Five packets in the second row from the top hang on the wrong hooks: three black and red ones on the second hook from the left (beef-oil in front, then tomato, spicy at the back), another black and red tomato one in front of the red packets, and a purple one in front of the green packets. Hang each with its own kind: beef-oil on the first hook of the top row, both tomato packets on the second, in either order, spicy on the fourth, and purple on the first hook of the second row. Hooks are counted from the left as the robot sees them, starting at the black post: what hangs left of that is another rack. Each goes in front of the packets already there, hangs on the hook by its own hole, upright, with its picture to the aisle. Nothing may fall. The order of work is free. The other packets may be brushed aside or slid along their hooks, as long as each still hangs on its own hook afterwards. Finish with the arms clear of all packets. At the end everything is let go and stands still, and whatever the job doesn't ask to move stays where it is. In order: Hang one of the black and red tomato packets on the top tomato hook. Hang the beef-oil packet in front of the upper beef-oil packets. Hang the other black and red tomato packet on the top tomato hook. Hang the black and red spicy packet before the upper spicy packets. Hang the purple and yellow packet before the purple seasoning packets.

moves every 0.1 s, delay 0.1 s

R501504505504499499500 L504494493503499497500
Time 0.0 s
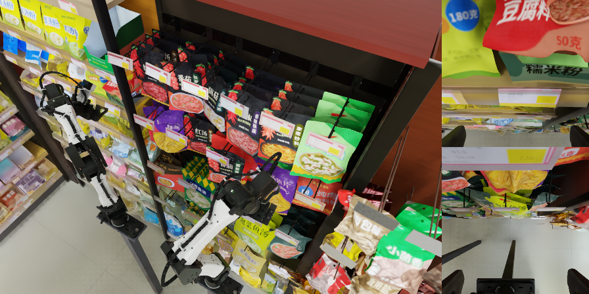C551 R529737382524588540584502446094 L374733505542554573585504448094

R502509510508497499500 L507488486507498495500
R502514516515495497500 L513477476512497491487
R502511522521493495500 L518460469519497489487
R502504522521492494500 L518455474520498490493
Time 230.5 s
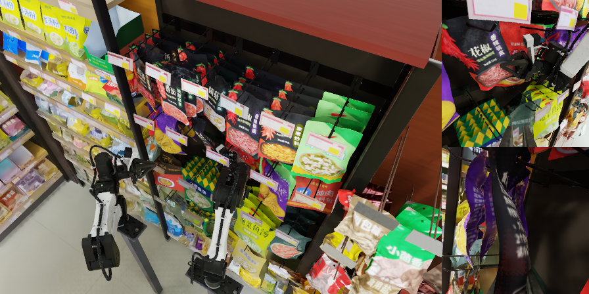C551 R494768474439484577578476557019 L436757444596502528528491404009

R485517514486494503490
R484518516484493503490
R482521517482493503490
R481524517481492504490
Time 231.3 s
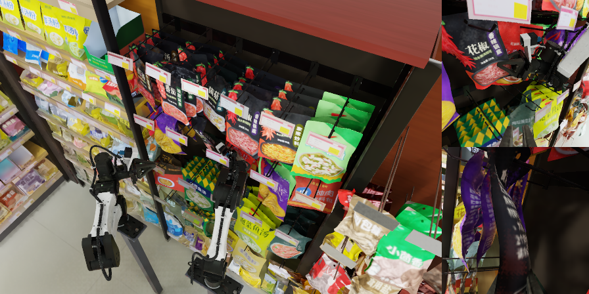C551 R494768477438483577578476558019 L436757444596502528528491404009

R479526516478491504490
R479526515479492504490
R480525514479492504490
R480524512480492504490
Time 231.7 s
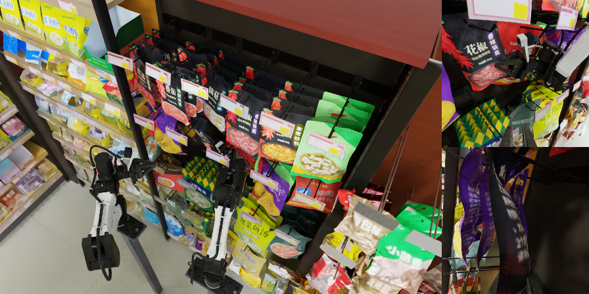C551 R493769478437485576577477559019 L436757444596502528528491404009

R481524511480492504490
R481523511480493504490
R481523510480493504490
R481523510480493504490
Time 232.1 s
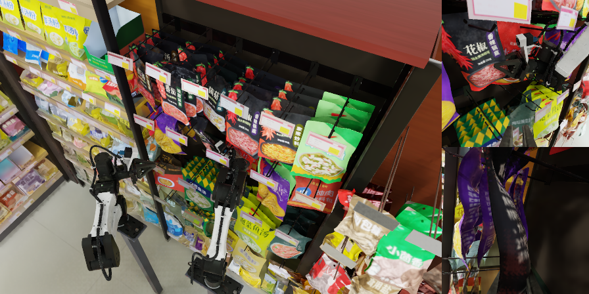C551 R493769479437485576577478560018 L436757444596502528528491404009

R483522509481493503490
R486521507483494503490
R488519505484495503490
R489519504485495502490
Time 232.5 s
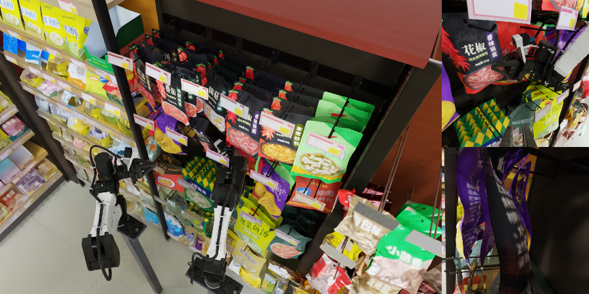C551 R491770480436488576576482562018 L436757444596502528528491404009

R490518504486495502490
R493517502487496502490
R495516501489497502490
R496515501489498502490
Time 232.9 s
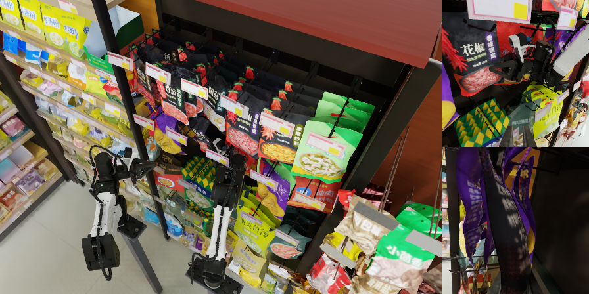C551 R490771481434490575575484564018 L436757444596502528528491404009

R496515501490498502490
R497515501490498502490
R498514500491499502490
R500513500491499501490
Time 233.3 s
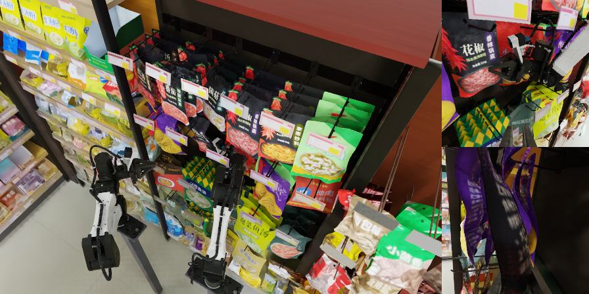C551 R489772481433491574574486565018 L436757444596502528528491404009

R500513500492500501490
R501513499492500501490
R502512499493501501490
R503510498494501501490
